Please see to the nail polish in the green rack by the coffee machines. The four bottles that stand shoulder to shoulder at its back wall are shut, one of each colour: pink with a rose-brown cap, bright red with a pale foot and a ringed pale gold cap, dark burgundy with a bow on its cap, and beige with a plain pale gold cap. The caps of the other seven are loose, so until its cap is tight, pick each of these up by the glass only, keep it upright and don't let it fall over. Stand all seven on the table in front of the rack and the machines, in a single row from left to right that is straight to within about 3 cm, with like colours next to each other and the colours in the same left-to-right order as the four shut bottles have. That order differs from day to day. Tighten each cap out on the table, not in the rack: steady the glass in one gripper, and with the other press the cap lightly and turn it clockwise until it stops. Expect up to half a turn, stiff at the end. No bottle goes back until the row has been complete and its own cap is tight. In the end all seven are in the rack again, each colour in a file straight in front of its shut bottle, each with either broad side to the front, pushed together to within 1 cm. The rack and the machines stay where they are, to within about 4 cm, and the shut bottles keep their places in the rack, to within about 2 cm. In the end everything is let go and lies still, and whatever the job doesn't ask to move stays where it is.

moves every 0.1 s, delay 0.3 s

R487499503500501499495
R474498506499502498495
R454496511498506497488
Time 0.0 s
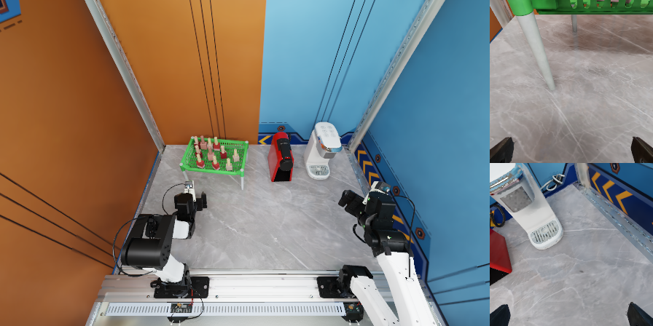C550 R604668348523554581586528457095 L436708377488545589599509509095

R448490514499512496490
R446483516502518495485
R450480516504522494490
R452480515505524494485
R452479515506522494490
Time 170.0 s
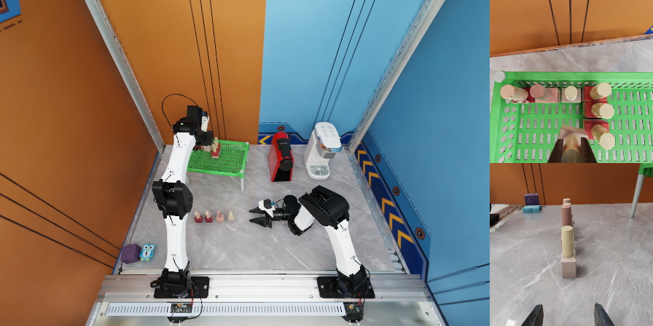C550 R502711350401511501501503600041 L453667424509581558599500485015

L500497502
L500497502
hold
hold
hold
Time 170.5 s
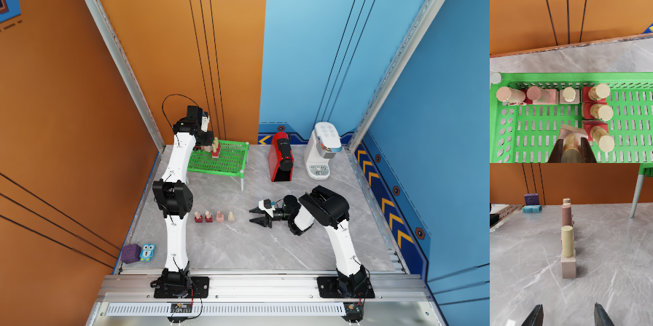C550 R502711350401511501501503600041 L453667425510581558599500484015

hold
hold
hold
hold
L499504502500496500490
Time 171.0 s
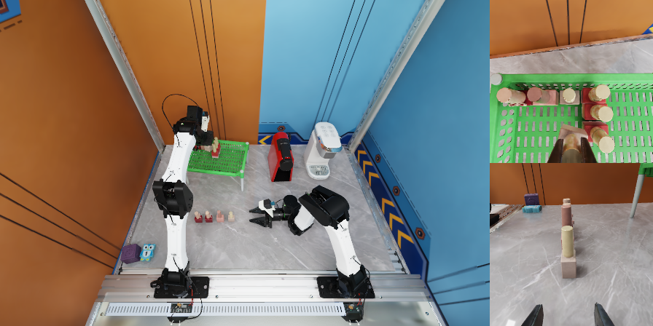C550 R502711350401511501501503600041 L453667425510580559599500484015

L499509504500493500490
L498514507500490500490
L498519507499488500490
L500520509500489500490
L504521511500491500490
L507521511499494500490
L508520512499496500490
L506514508500497500490
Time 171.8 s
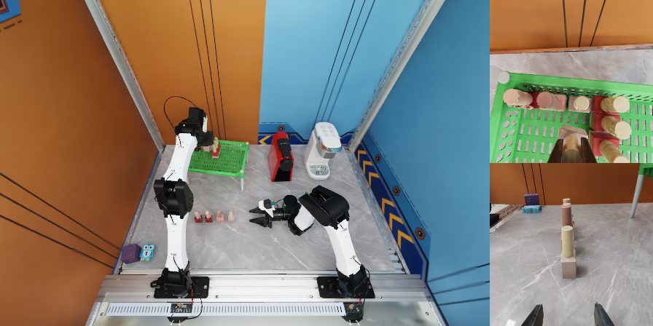C550 R502711350401511501501503600042 L451671428503580560600500494015

L504506504
L503501501
L503502499
L503500497
L503501495
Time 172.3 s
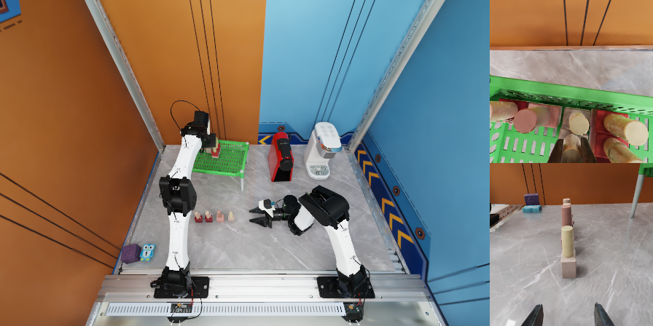C550 R502711350401511501501503600042 L453678432501581559600500498015

L503501495
L503501495
L503501495
L503501495
L503501495
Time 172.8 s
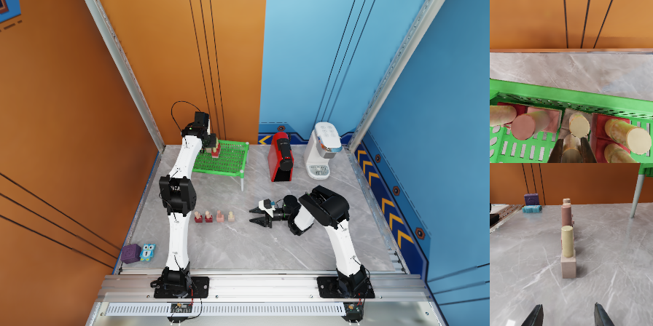C550 R502711350401511501501503600042 L453679433501580561600500498015

L502500495
L502501495
L502501495
L502500496
L501500496
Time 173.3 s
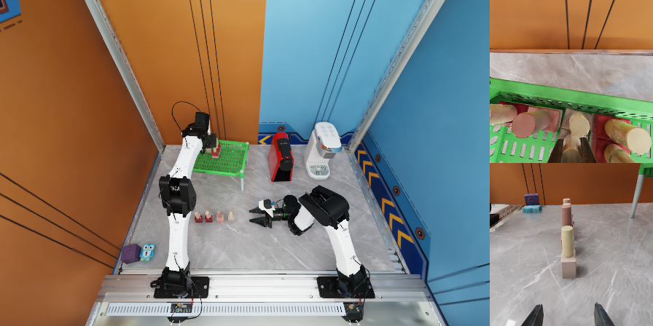C550 R502711350401511501501503600042 L453679432500579561600501500015

L501501496
L501501496
L501500496
L501500497
L501500498
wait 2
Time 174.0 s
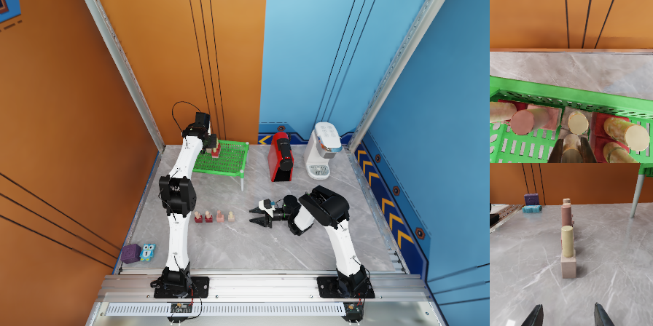C550 R502711350401511501501503600042 L453679432500579561600501500015

hold
hold
L499500502
L499500502
L499500502
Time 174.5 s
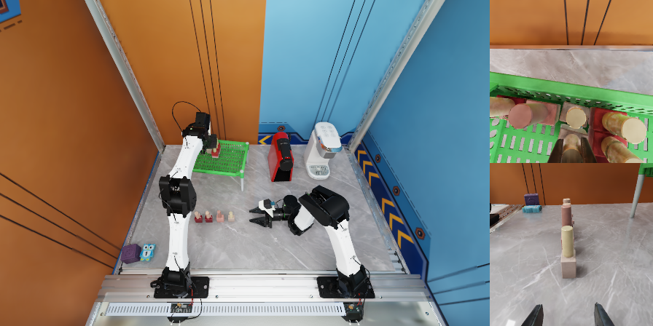C550 R502711350401511501501503600042 L453679431500580560600501499015

R493500500 L499502502
R485501500 L499503502
R479502500 L499503502501500500514
R473502500 L499503502500500500507
R473506499 L499494495500500500505
R474510500497501499500 L498482488
R475511500496501498500 L502473473500495498500
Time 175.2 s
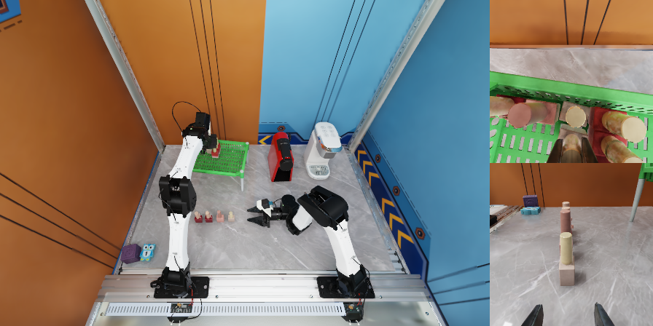C550 R498710350401510501501500600042 L454679431500581559600500499020

R476511501496501498500 L507465458499490496500
R478510501497501498500 L516469443495479492500
R480511501497501498500 L522479436492471489500
R482513500497501498500 L523496431487464487500
R483513500497501498500 L520509429483460486500
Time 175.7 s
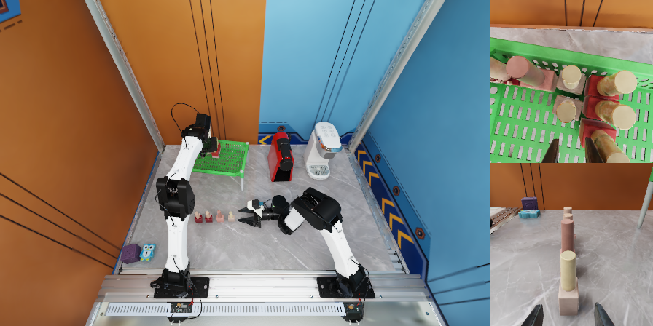C550 R490710350401510500500500600042 L455678423501584554600499501021

R488511500497501499500 L516512428482457486500
R493509500497501499500 L515510426482456487500
R496508500 L516509426482456487500
R496507499 L518510426483456486500
R496507499 L520520429483457486500
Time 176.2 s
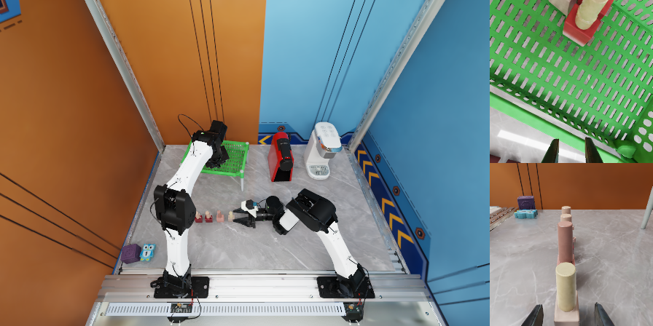C550 R483712350401511501501500600042 L469676394498594534590487542021

R496507499 L520529432483458486500
R497505499 L520539440484460486500
R498502499 L521545449486462487500
R499500500500499500485 L519540465491468488500
R499500500500500500485 L518532477494473489500
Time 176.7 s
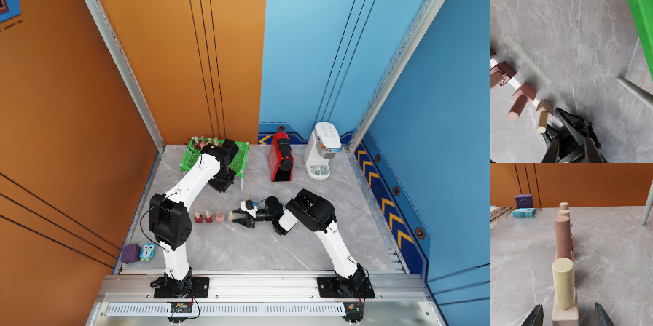C550 R483713350401512501502502600042 L477684364502600509558491581021

R500501500500500500465 L513516492499482492500
R500501499500500500472 L508504501502489495500
R500501499500500500481 L505498505503494497500
R500501499500499500481 L501498503503497498500
R500501499500499500481 L500498501502498499500
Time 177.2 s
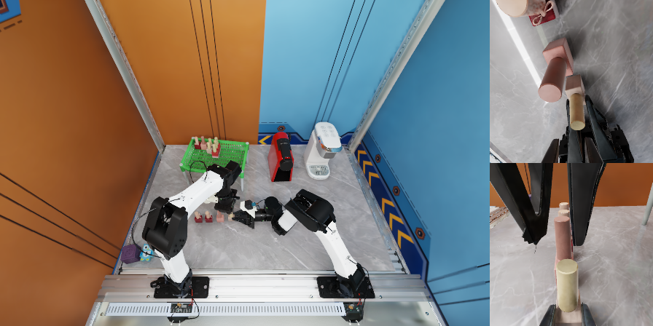C550 R482713350401511501502502600020 L482699350510599496530501596021

L499498500
L498499499
L498501499
L498501499
hold
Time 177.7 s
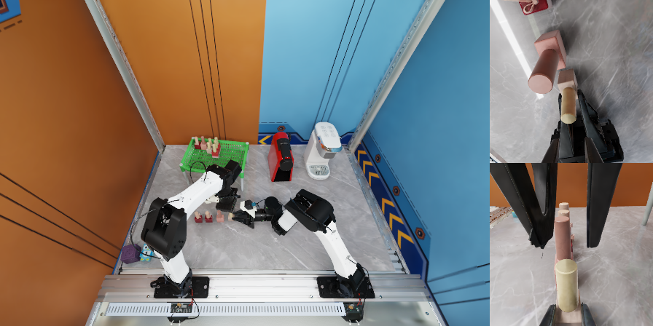C550 R482713351401511501502502600020 L484698351514599499525498597021

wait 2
L499502500500500503505
L499503501500500505505
L499505501500500507506
L498506502500500508500
L497507502499500509500
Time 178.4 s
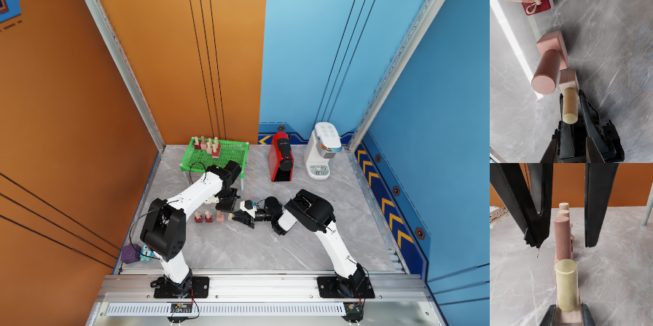C550 R482713351401511501501502600020 L483698351514599499524498597023

L496508503499499510500
L497514503498499508500
L497519502498499506500
L497521502498500505500
L497523501498500504500
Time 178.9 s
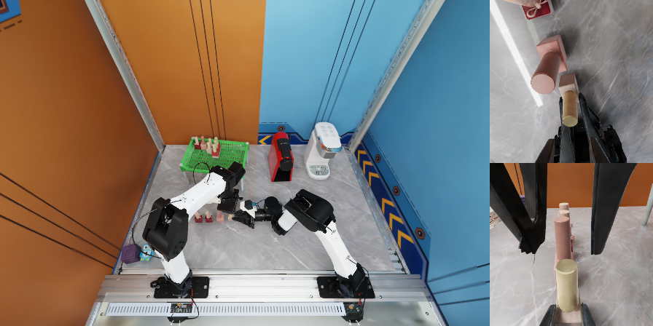C550 R482713351401511501501502600020 L484699351507600501525497597029

L498519501498500503500
L499515501499500503500
L499510502
L499509502499500503500
L498509501498500503500
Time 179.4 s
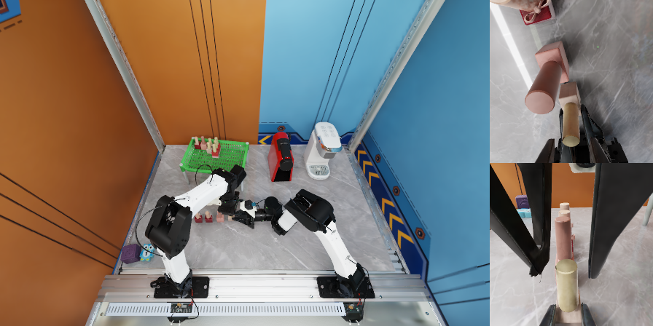C550 R482713350401511501501502600020 L483704351504600500525499597029

L498509500498500503500
L499507500
L499504500
hold
hold
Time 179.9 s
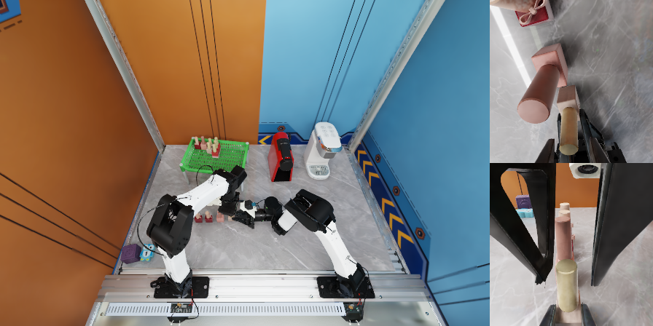C550 R482713350401511501501502600020 L483705351503600500524499597029

L500500501500500500472
L500500500500500500472
L501500501500500499487
L501500502500500499487
L501500501500500499487
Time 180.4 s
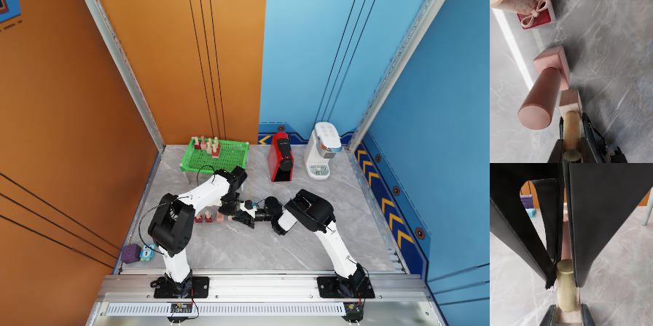C550 R482713350401511501501502600020 L483706351502600499525501597014

L501503501
L502507501
L501507501500504499490
L501507501500508499490
L500506500501528498490
L501506499501547496490
L501504499502561496490
L500503500502568497490
L500503500503571498490
L500503500503573498490
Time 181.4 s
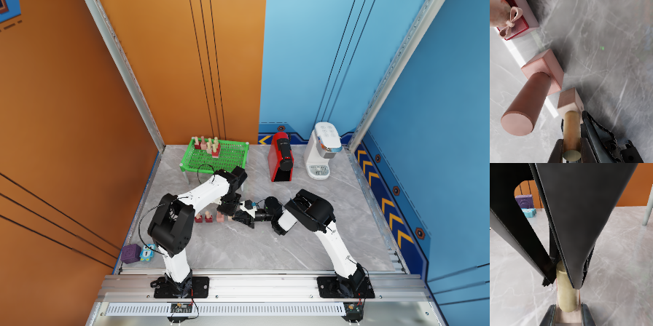C550 R482713350401511501501502600020 L483706351502600499549500587014

L500503500504574496490
L500503500504574495490
L500503500504575496490
L500500500500500500490
L500500500500500500490
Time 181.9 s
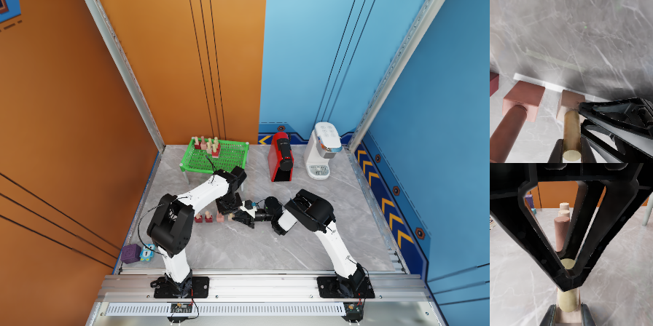C550 R482713351401511501501502600020 L483706350503600498597497524014

L500500500500495500490
hold
hold
L502500502501508500490
L503500502502515500490
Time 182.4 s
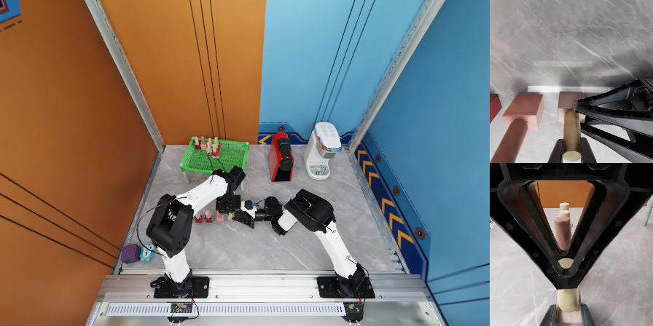C550 R482713351401511501501502600020 L482706350504600498600496502014

L503500502502521500490
L502500503502524499490
L501500502502520499490
L501500502502517499490
L501500502501512499514
L501500501501510499509
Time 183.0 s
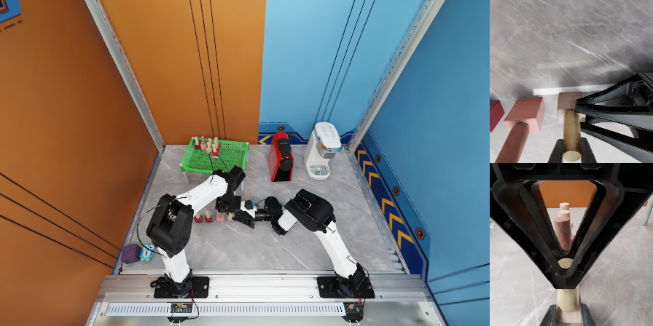C550 R482713351401511501501502600020 L482706350504600498599496491014

L501500501501508499507
L501500500501505500500
hold
hold
hold
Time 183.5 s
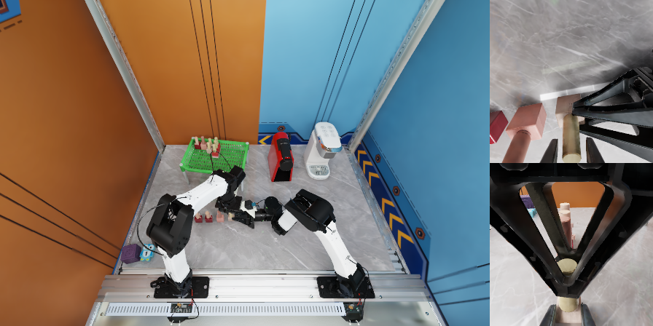C550 R482713350401511501501502600020 L483706350505600499598495479023

R501501500500501500523 L500500499499495496500
R501501500500501500523 L501499499499491492500
R500500500500501500519 L502498499499488491500
R499497502 L503494501499485490500
R506495503 L504491505515488493500
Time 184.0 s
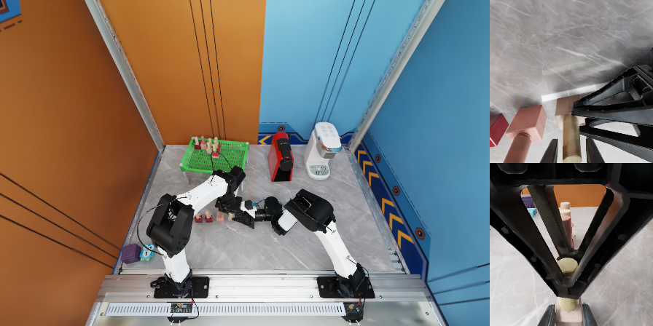C550 R482714350401512500501503600031 L483707350505600498597495478023

R513493502 L504491507529490496500
R520491502 L503491510541492500500
R523489503 L506489520548493501500
R517489504 L506488528545492500500
R509489504 L505486531539491499500
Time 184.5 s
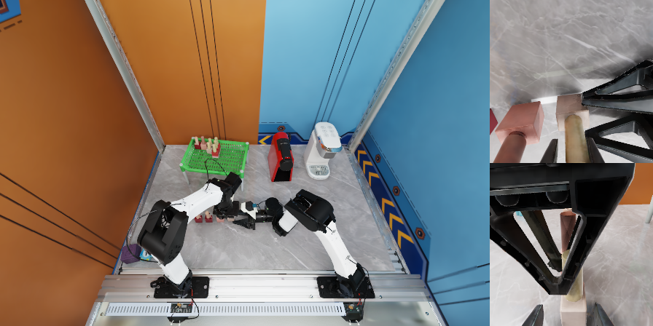C550 R483714349401512500500503600041 L481710347509599504599491487023

R503489502 L506482530528491497500
R501489502 L505480526520492496500
R501489502 L504481520513494495500
R502489502 L503484513509495496500
R501489502 L503487509507496496500
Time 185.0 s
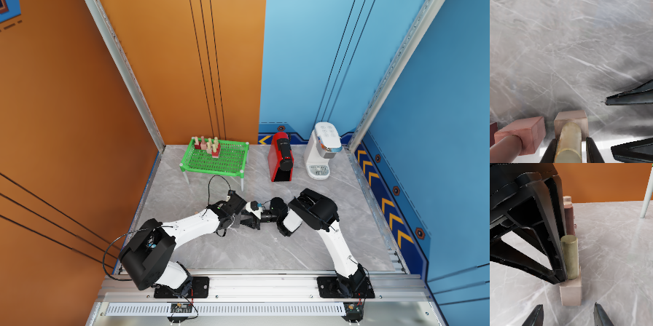C550 R489714349401513501501504600041 L482713347504590544599503485023

R500489502 L502488508506497496500
R499489502503500502500 L503490506505498497500
R498490502503500502500 L501494504503498498500
R498492502503500502500
R499495501
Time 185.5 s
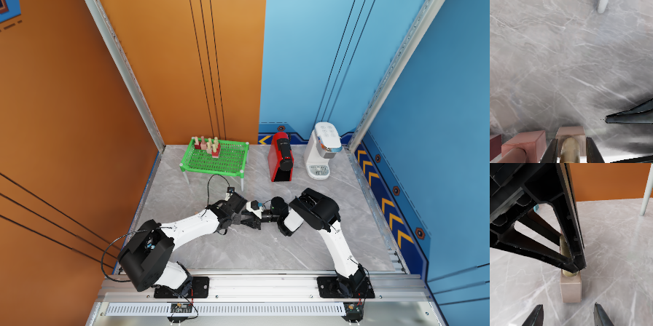C550 R490714349401514501502505600041 L482709352504585552599502490023

R499497501 L500500499499500500477
R499497501 L500500499499501500477
R499497501 L500501499499501500488
R499497501 L500500499499501500488
R499498501 L501501499499501500488
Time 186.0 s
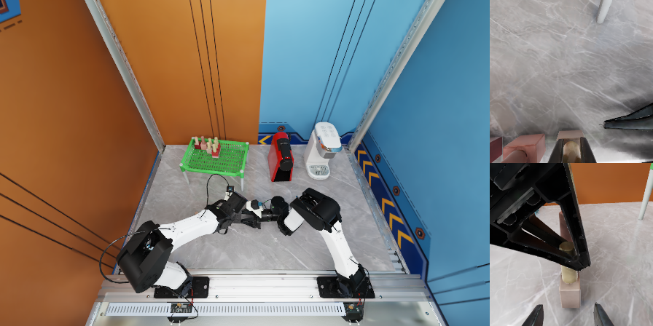C550 R489713350401513501502504600041 L483708353504584555600500492014

R499498501 L501488501
L501475503
L498453508
L496435513
L487429516500502500490
